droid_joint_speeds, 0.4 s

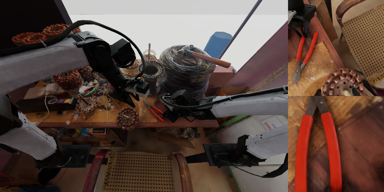R joints 52 95 40 -3 -2 11, 217 -104 16, 30 46 -84, 69 -71 -14, 13. L joints -48 103 99 -74 32 68, 182 61 207, -28 -49 -83, -87 49 0, 30. Camera -39 27 554, 59 -1 -81, -1 -100 0

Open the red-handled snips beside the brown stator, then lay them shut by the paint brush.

[0.01, -0.01, 0.00, 0.00, 0.00, 0.00, 1.00, 0.00, -0.01, 0.01, -0.01, 0.00, 0.00, 0.67]
